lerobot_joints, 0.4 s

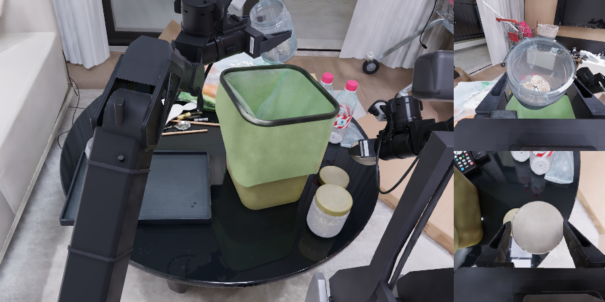R joints 12 130 -78 -13 -4 3, 526 -209 125, 66 11 -74, 16 -99 -1, 75. L joints -15 125 -94 -44 -41 -5, 543 76 427, 56 -82 6, -83 -56 1, 75. Camera -130 191 719, 73 -5 -68, -1 -100 6
{"right_j1.pos": 12.1, "right_j2.pos": 130.1, "right_j3.pos": -77.8, "right_j4.pos": -13.0, "right_j5.pos": -4.4, "right_j6.pos": 2.8, "right_grip.pos": 74, "left_j1.pos": -15.0, "left_j2.pos": 125.1, "left_j3.pos": -93.6, "left_j4.pos": -44.3, "left_j5.pos": -41.0, "left_j6.pos": -5.3, "left_grip.pos": 74}

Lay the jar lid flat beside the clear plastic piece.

{"right_j1.pos": 11.2, "right_j2.pos": 144.1, "right_j3.pos": -100.9, "right_j4.pos": -2.0, "right_j5.pos": -10.6, "right_j6.pos": 10.3, "right_grip.pos": 52, "left_j1.pos": -15.0, "left_j2.pos": 130.7, "left_j3.pos": -100.7, "left_j4.pos": -46.5, "left_j5.pos": -38.4, "left_j6.pos": -7.1, "left_grip.pos": 52}
